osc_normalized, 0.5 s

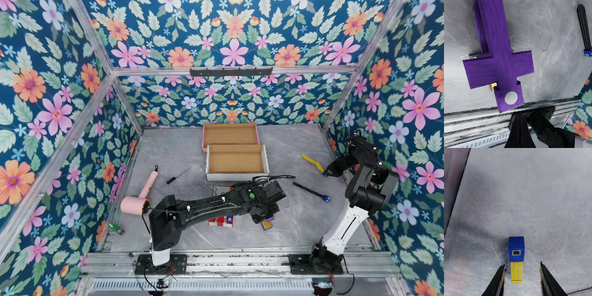R 398 -480 50, 18 16 -97, -60 80 2, 38. L 160 -123 137, 13 -43 -89, 26 -85 45, 0. Camera -107 50 910, 61 1 -79, 0 -100 -2

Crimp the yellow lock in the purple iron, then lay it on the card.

[0.013, 0.002, -0.102, -0.004, -0.005, -0.019, 0.18, 0.000, 0.000, 0.000, 0.000, 0.000, 0.000, 1.00]
